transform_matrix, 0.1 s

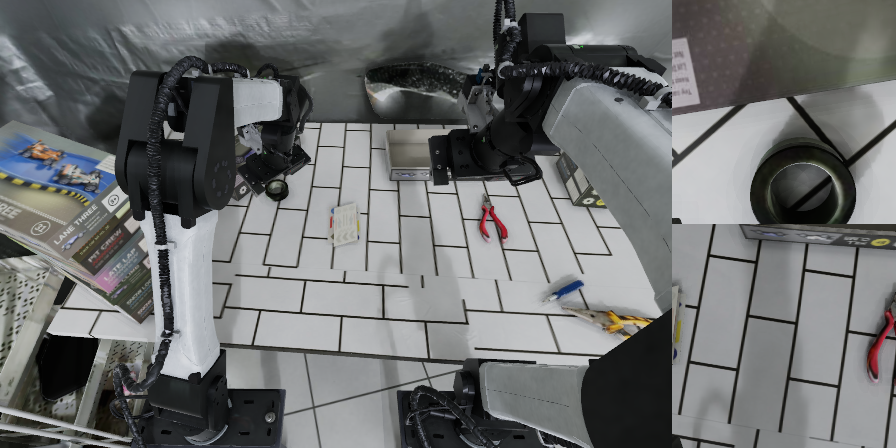R 309 -190 210, 48 5 -88, 9 -100 -1, 93. L 454 150 48, 22 24 -95, 71 -70 -1, 94. Camera -83 -4 580, 62 2 -79, 1 -100 -2
right matrix: 0.873 0.091 0.479 0.309 0.075 -0.996 0.053 -0.190 0.482 -0.011 -0.876 0.210; gripper: 0.093
left matrix: 0.666 0.713 0.221 0.454 0.671 -0.702 0.240 0.150 0.326 -0.012 -0.945 0.048; gripper: 0.094

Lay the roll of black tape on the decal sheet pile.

right matrix: 0.873 0.090 0.478 0.309 0.074 -0.996 0.053 -0.190 0.481 -0.011 -0.876 0.210; gripper: 0.094
left matrix: 0.661 0.714 0.233 0.458 0.671 -0.700 0.243 0.148 0.336 -0.005 -0.942 0.032
